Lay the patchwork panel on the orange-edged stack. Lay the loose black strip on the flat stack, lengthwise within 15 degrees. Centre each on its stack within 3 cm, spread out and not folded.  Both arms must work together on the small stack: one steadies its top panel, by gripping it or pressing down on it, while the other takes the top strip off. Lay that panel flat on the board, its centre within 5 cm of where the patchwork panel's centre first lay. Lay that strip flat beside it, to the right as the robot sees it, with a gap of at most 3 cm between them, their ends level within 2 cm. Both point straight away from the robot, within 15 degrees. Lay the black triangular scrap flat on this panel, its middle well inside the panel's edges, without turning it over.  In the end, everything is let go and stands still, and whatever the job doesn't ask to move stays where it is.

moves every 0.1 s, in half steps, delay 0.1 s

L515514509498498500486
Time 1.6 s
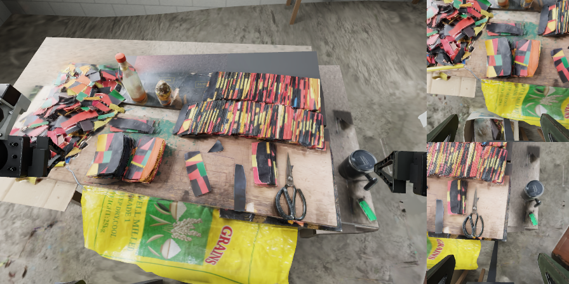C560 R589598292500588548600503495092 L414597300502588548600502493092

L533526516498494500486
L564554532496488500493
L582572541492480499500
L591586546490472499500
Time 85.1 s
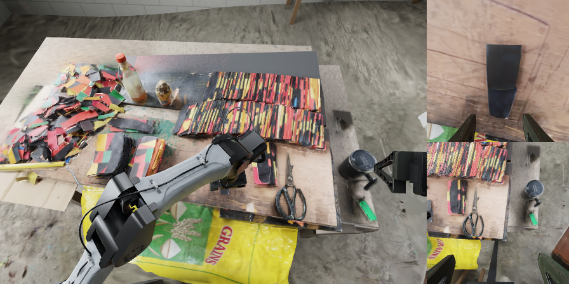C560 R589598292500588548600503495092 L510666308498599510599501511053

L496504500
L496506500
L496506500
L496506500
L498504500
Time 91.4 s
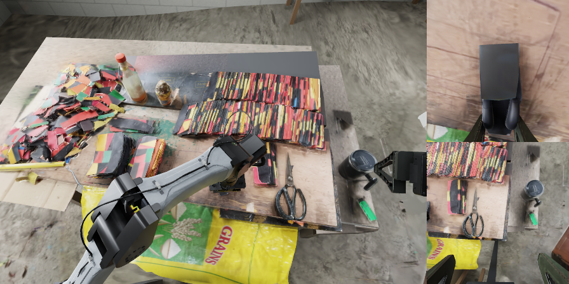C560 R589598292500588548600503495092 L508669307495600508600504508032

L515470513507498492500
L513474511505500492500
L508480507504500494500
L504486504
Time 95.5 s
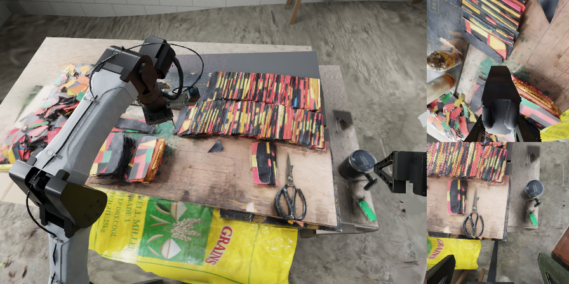C560 R589598292500588548600503495092 L458629349500595530518530406032

L425546543503580508500
L456574527498558504500
L477592515494540502500
L494590506492526499500
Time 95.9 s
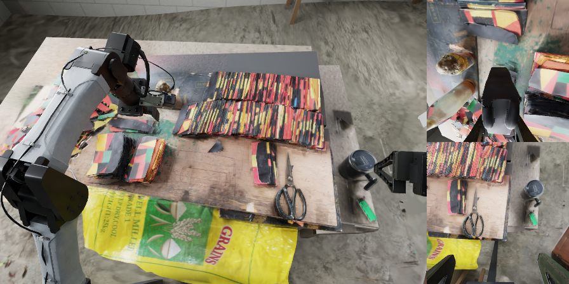C560 R589598292500588548600503495092 L446636357505594534488534407032

L496578500492516497500
L496550498494508496500
L496532496494504496500
L498520496496502496500
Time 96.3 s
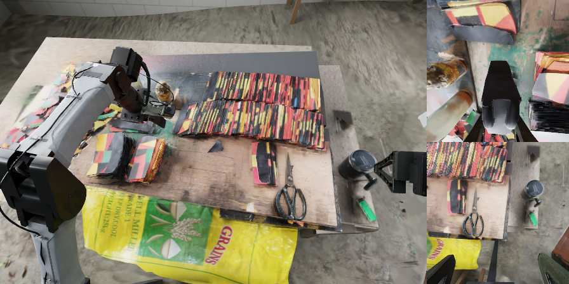C560 R589598292500588548600503495092 L446644358506595532483532407032

L500518496
L500518496496502496500
L500516496494502496500
L500514496
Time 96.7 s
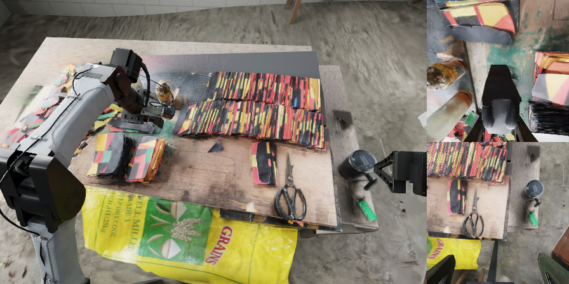C560 R589598292500588548600503495092 L446644358507595532483532407032

L498512498
L500512498
L500512498
L500512498
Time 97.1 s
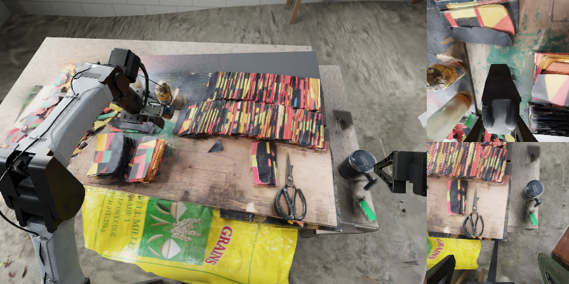C560 R589598292500588548600503495092 L446644358509595531483532407032

L500512498
L498510498
L498510498
L500510498
L500510500
L498508500
L498508500
L500508500
L500508500
L500506500
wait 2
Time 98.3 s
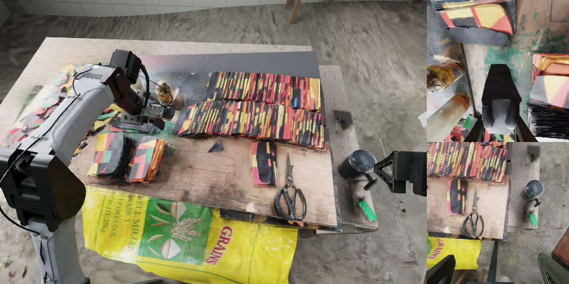C560 R589598292500588548600503495092 L446646357509595530483531407032

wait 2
L478504505
L457510509
L429522515498500502500
L413532520
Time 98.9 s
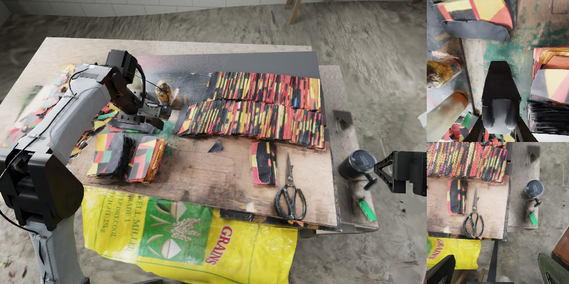C560 R589598292500588548600503495092 L440646358507595530484530406032

L410540524496502500500
L412542526
L420542533500506500500
L425534539502508498500
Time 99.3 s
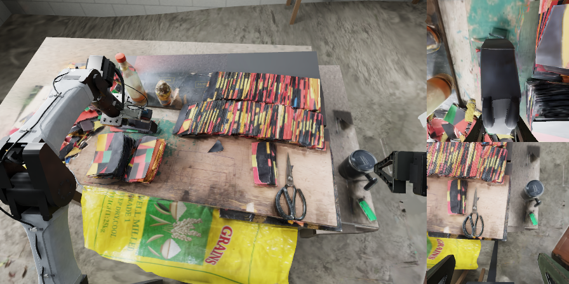C560 R589598292500588548600503495092 L423656360506597523486524404032

L437534544504508498500
L443538540504506498500
L462532532502506498500
L476522525502506498500
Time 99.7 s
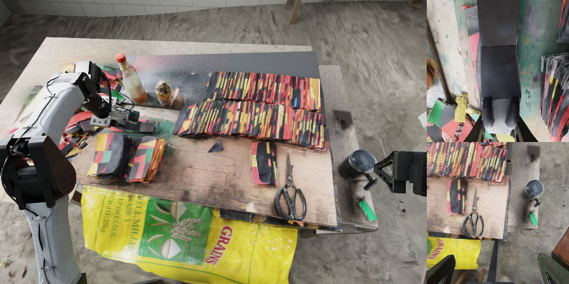C560 R589598292500588548600503495092 L411665365506597522485523404032

L491506521506506498500
L497494520506504498500
L499488516506502498500
L499490514506502498500
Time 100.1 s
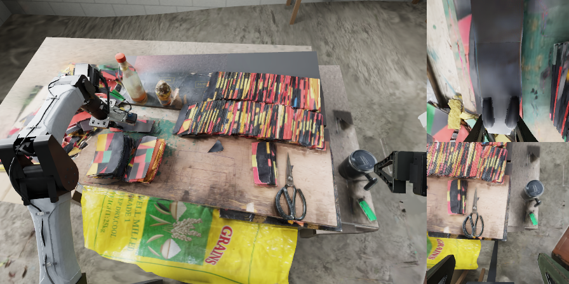C560 R589598292500588548600503495092 L410668367507597521483522404032

L499488512506500498517
L501486510506500498517
L501484510506500498510
L501484510
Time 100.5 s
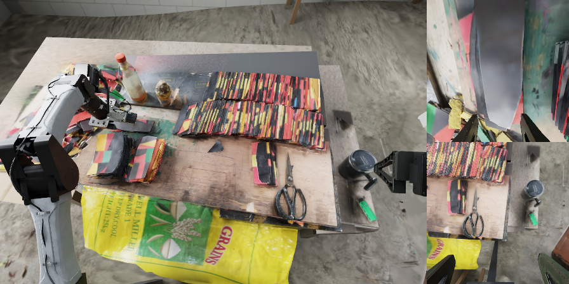C560 R589598292500588548600503495092 L410668367507597521483522404048

L501484510
L501484510
L501484510
L501484510
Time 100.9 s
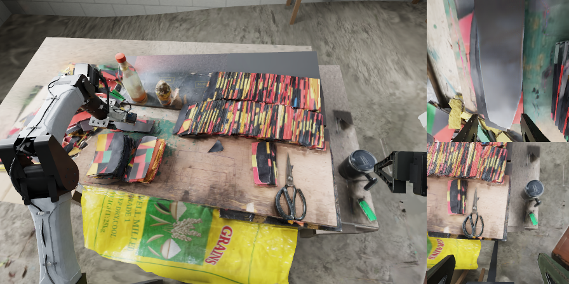C560 R589598292500588548600503495092 L410668367507597521483522404048

L501484510
L499484510
L499484510
L499486508
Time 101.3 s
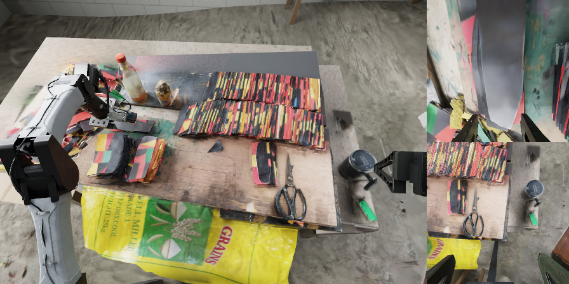C560 R589598292500588548600503495092 L410667367508597522483523404048

L500490506
L500494504
L500494504
L500496502
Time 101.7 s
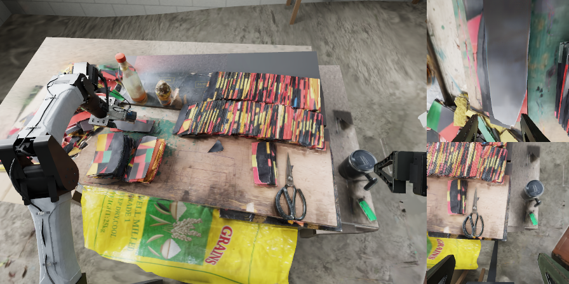C560 R589598292500588548600503495092 L410667368508597523483524405048

hold
hold
hold
L500488500
L500476502504500502500
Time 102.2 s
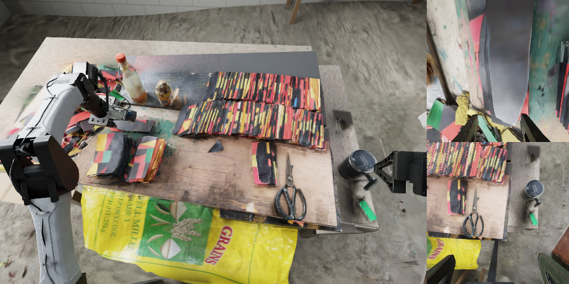C560 R589598292500588548600503495092 L410666368508597524483525405048

L500456502506500502500
L500438500508500503500
L510398493510496501500
L521364487514492499500
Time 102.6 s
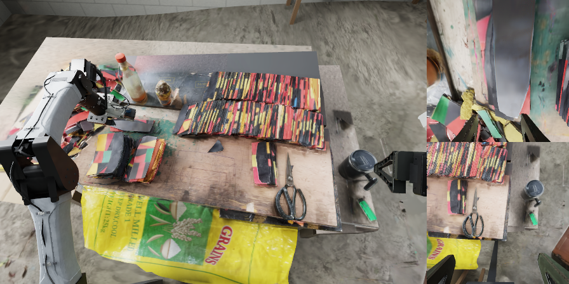C560 R589598292500588548600503495092 L410661368508596525483526405048

L558368470505476492523
L591392456495462484523
L632440440490448475510
L655478432488440469500
